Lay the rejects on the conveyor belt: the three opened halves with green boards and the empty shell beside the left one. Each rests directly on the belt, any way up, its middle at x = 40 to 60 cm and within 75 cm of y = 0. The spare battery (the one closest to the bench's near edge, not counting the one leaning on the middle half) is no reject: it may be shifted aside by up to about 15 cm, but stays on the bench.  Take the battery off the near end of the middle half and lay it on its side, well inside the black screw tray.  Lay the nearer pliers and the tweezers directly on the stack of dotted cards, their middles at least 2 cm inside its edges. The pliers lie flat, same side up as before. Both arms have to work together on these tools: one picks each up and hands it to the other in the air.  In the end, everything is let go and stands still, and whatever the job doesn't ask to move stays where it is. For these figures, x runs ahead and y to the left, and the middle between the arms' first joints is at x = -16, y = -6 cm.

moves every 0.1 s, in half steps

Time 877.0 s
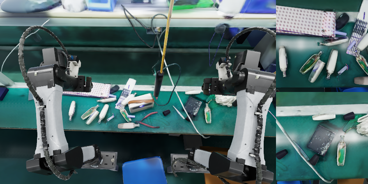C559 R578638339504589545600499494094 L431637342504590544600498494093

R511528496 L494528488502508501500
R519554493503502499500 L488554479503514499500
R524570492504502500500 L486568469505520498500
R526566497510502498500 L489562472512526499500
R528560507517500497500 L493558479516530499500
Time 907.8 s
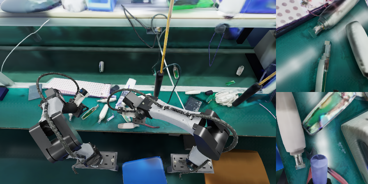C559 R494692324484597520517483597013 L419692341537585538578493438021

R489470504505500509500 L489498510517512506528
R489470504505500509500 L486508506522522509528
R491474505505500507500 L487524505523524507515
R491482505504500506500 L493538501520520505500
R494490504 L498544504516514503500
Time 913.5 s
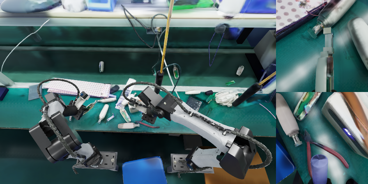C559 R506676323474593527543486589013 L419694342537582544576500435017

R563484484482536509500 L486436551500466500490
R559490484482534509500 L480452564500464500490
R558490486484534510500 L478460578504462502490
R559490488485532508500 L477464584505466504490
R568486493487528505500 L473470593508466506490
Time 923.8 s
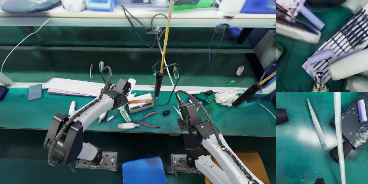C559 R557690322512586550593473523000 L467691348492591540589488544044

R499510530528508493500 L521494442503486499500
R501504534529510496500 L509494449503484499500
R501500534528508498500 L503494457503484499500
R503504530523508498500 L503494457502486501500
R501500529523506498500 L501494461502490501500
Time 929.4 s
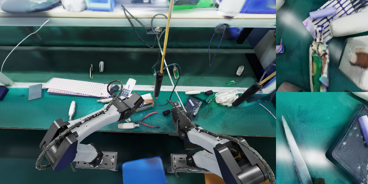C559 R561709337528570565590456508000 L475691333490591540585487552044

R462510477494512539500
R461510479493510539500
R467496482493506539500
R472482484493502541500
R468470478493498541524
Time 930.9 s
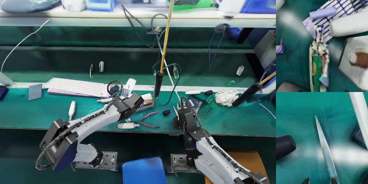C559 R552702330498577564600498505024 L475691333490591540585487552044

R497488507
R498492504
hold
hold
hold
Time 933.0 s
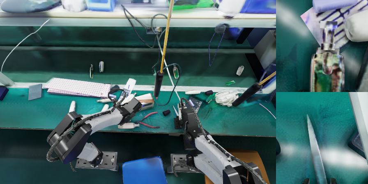C559 R555708333498577564599494510024 L474706335491591540583485554044

R503514495 L498514504
R503510495 L496510503
R503512495 L496512500497502505500
R503512493 L494512499496502505500
R503512493 L494512499496502505500
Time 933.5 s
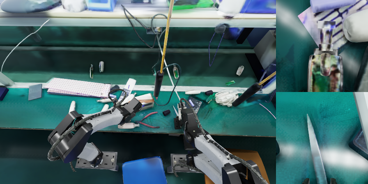C559 R555709333498576565599494511024 L474707335491591540583485554044

R503512493 L494508499
R502508496 L498504499
R502506496
R502506496
R502504496
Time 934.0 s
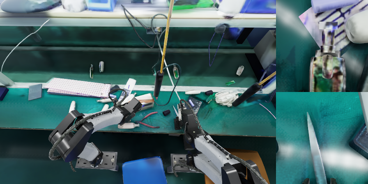C559 R555709333498576565599493512024 L474708335490591539584486553044

R500504496
R500504496
R502504496
R500504496
R500504496
R502502496
R502504496
R502504496498502499476 L500502500500500500479
R500504496496500498476 L500504500500500500479
R502502496498500499490 L500504500500500500488
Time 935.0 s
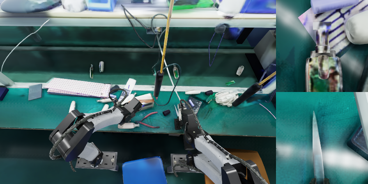C559 R556709333499576565599492511010 L474708335490591540584487553034

R499502497497500501491 L501504498500500500490
R499504497497500501491 L499504497500500500490
R497504496 L499504497500500500490
L499504497
L499504497
L499504497
L499504497
L499504497
L499504497
L499504497
L499504497
L499504497
L499504497
L499504497
R501486498 L499474497
R499472497 L499444497
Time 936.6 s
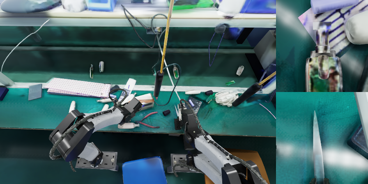C559 R556709332499577564599492511010 L474708335489591539584487553034

R500474496 L500438500
R498452490502492501491 L500396518506512501490
R494428488506484501491 L496366531510524503490
R487416485510476503491 L485380555511528505490
R484418483511472501491 L475408570510528507490
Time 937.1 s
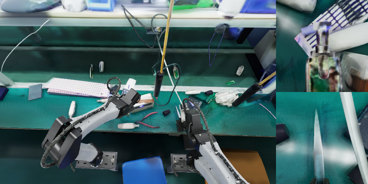C559 R555700327495577563599494516010 L473692341492590543587486546034

R482434478504470500491 L469446574506528512490
R484456483501476498491 L479464557502524510490
R477452489505476498491 L488470565505524507490
R468446493509474500491 L491468578510524503490
R462434495514472502491 L486468598513524502490
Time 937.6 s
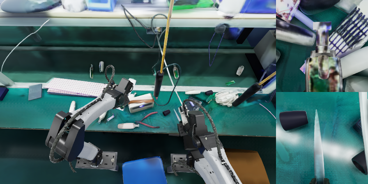C559 R553695320487581557596495529010 L466691352490591540593493537034

R465438503516476503491 L492466585513522500490
R457446506516476503491 L495464589515524501490
R446454507514476502491 L495462593515524501490
R434452508516474503491 L489462606518524500490
R447452517518484504491 L492462590518520500490
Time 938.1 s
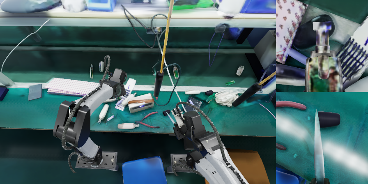C559 R543691315476582553589497546010 L461691367493590542596495527034

R450452520517488506491 L493462588518522500490
R448454521517490506491 L492460594517522502490
R435450520516486508491 L487458609517522502490
R446452525518490509491 L489460592517518502490
R441450530519490511491 L491460589517520502490
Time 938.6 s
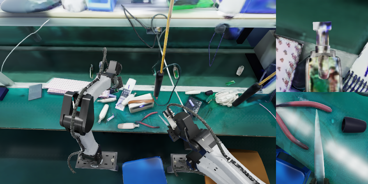C559 R535690312471583547583497556010 L458692381496589544598496518034

R434450531521490512491 L490460591517522502490
R419446530522484515491 L485458606517522502490
R431446533522488515491 L485460591517518502490
R430446535523490518491 L487460587517520502490
R423446536522488519491 L486460589516522503490
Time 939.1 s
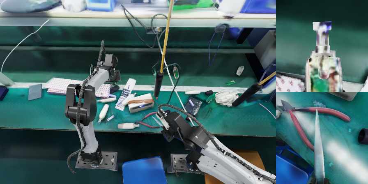C559 R526689311467584543576496565010 L453692396499588547600497508034

R411448533520482518491 L482460602516522503490
R422448533520486518491 L484462583514518502490
R416448535519484520491 L486476575510518503490
R410448534518482522491 L489488574507520503490
R399450536518478522491 L486496589507522503490
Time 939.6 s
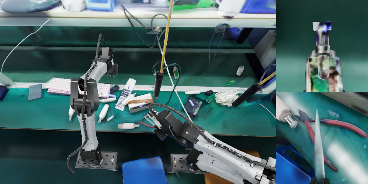C559 R516689312463584539570497572010 L449693412502587550600499498034

R414450532520482523491 L489492564507518503490
R407454533518478522491 L493508548495512502490
R398454533518474522491 L499520539484508501490
R394452536517472524491 L503522544485506499490
R387452537519470525491 L501534521482504500490
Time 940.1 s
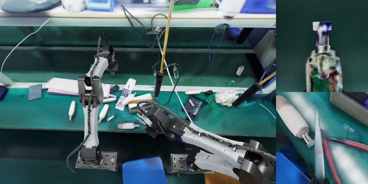C559 R505691314459585533561499579010 L448702423503590543600500492034

R390456534519470525491 L498532499483504498490
R390452534519470525491 L497518501489502499490
R410452530517476524491 L499496506
R420452528517480524491 L499482511
R426454524518480522491 L498484508
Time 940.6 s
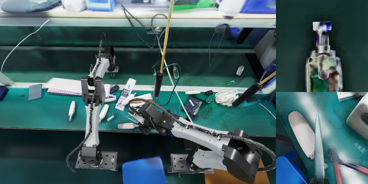C559 R494691316453584527552501586010 L448709422503593536600500492034

R426456524516482521491 L500488509
R431458524517482519491 L500488509
R435458524517484519491 L500490509
R438458523517486519491 L498492508
R440458522515486519491 L498492508
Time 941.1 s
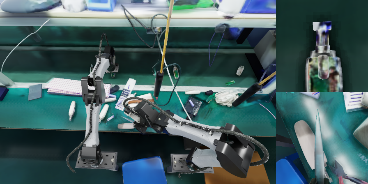C559 R489691317451584524547502588010 L448709422503593536600500492034

R440460522515486520491 L498494508
R443460521515486520491 L500496509
R448460520515488519491 L498496508
R455458520515490519491 L498494508
R457458519517492519491 L500494509503502499517
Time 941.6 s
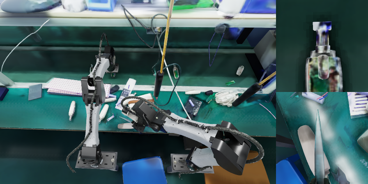C559 R486691317449583522544502590010 L448709422503593536600500492035

R460458518515492519491 L500494509503502499517
R460460518515492519491 L498494508503502499512
R462460519515494519491 L498488508
R464464518515494516491 L498490508
R472472513512496512491 L501490507
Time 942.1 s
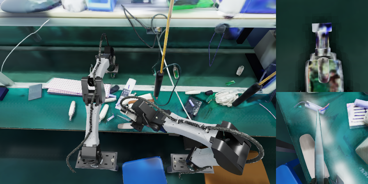C559 R483688318445580525541501591010 L448709422504593536600500491049

R480480510509498509491 L502490505
R490490506504500506491 L501490503
R497498505 L502492501
hold
R504504502
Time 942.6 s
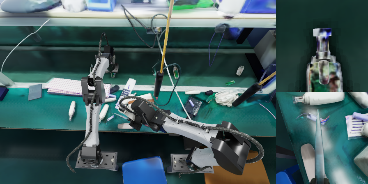C559 R481685319441577526540499592010 L448708423504593537600500491049

R504504500
R504506500
R504504497
R504504497
R504504497
R503504499
R504504497
R504504497
R504504497 L500472500500498500500
R503504499 L501448498
R503504499 L500402491506482501500
R504504497 L499376479509466500500
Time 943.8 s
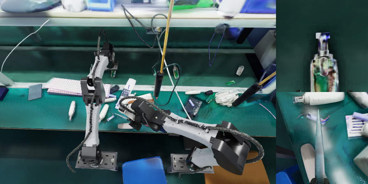C559 R481686319441577526540499592010 L448702423503593537600499494049

R504504497 L492374447505454498500
R503504499 L489362430505448498500
R503504499 L487384416499452493500
L482414414494456490500
L480452413487460489500
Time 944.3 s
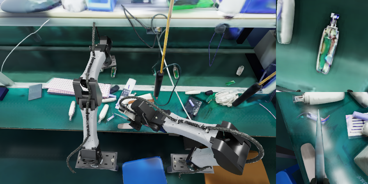C559 R481686319442577526540499591010 L447682410498593536598495518049

L480476408483464490500
L481482406483466490500
L478476403484466488500
L481470429492472489500
L483468430494472488500
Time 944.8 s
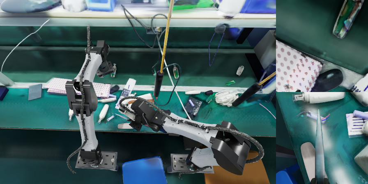C559 R481686319442577526540500591010 L444681393498597523593493536049

L484474423493472488500
L483478410486470487500
L486476431492476489500
L487478430492476489500
L487482421488474488500
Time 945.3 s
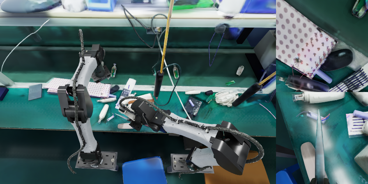C559 R481686319442577526540500591009 L442680379502599516587490549049

L485482406485470486500
L486480427489476490500
L488480423489476490482
L489484417487476489482
L488486401484472488490
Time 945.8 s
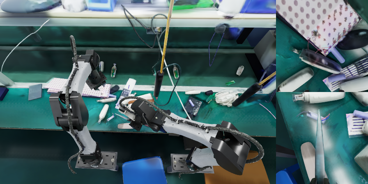C559 R481686319442577526540500591009 L439678364507599509578489561032

L487484421487476489500
L496486420487476489500
L501490414486476489500
L505494398480472486500
L502490421486478489500
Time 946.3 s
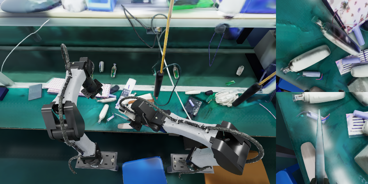C559 R481686319442577526540500591009 L438677349514599502568489572032

L518492426482474487500
L533498423478470485500
L534500425478470485500
L551500431478470485500
L567502444478468485500
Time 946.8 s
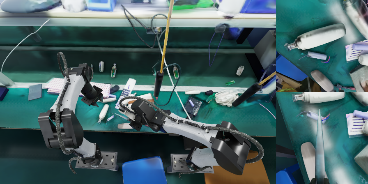C559 R481686319442577526540500591009 L443678338522597496556491582032

L577508446478470485500
L581512448477470487500
L579514451483472490500
L564510464488476492500
L556512471494482495500
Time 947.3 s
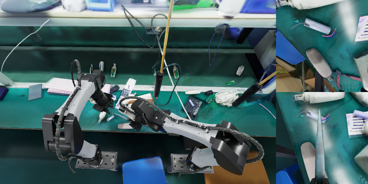C559 R481686319442577526540500591009 L458681330529595488546497589032

L546512478496484498500
L544514479498490499500
L530508483498490499500
L524506487498492499500
L519506487498492499500
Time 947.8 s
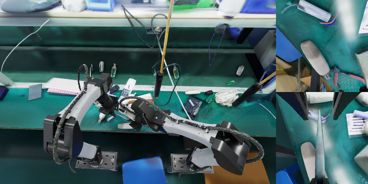C559 R481686319442577526540500591009 L465684328530595489543497590032

L521506484
L519506485
L516504485
L516504485
L517504484
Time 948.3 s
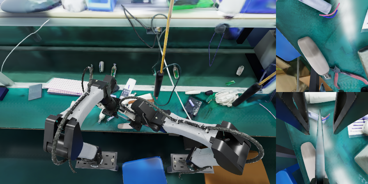C559 R481686319442577526540500591009 L469686326531594489543497590032

L514502485
L508500488
L503498490
L501496489
L499496488
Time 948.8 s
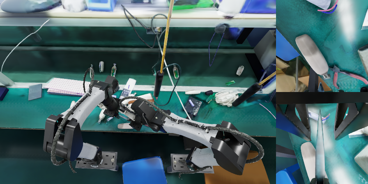C559 R481686319442577526540500591009 L470687326531594489542497591032

L500496487
L499498488
L501500489
L500500491
L499500493
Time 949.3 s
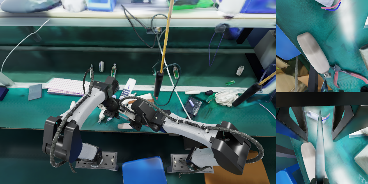C559 R481686319442577526540500591009 L470686325531594489541497591032

L498500495
hold
hold
hold
hold
hold
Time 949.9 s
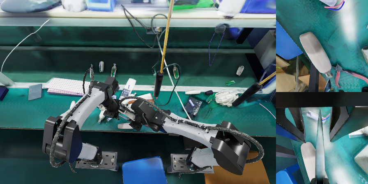C559 R481686319442577526540500591009 L470686324531594488541498591032

L499500502502500501474
L499500502502500501474
L499500502502500501488
hold
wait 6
R501500503501500498518
